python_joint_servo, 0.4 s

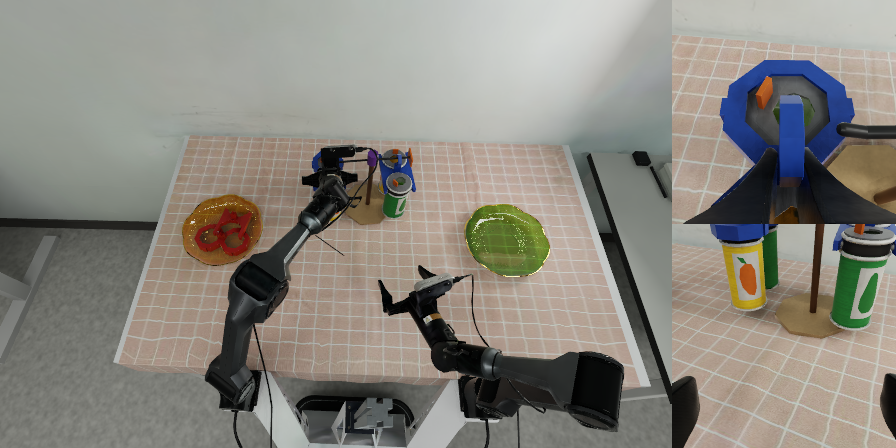R joints 68 71 -17 64 -48 -37, 243 -99 167, 87 36 -34, 38 -92 0, 101. L joints -30 119 -107 41 45 -57, 537 94 204, 76 9 -65, 11 -99 -2, 9. Camera -91 41 1034, 49 3 -87, 3 -100 -1
right.servo_j([1.179, 1.244, -0.291, 1.111, -0.837, -0.641])
right.gripper.move(0.101)
left.servo_j([-0.519, 2.085, -1.872, 0.708, 0.790, -0.992])
left.gripper.move(0.009)

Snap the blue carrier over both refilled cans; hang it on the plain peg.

right.gripper.move(0.102)
left.servo_j([-0.536, 2.101, -1.901, 0.729, 0.799, -1.015])
left.gripper.move(0.000)
